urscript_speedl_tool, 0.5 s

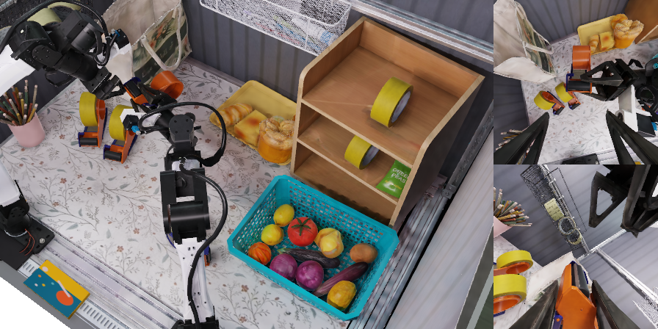R -281 996 941, -69 -26 67, 51 -83 21, 46. L -328 915 913, 37 82 43, 63 12 -77, 77. Camera 1248, 0 81 59, 100 1 0

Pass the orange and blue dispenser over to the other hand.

speedl(in_tool([0.000, 0.000, 0.000, 0.00, 0.00, 0.00]), a=5) # right
rq_move(243) # right
speedl(in_tool([0.000, -0.001, 0.001, 0.01, 0.00, 0.00]), a=5) # left
rq_move(40) # left
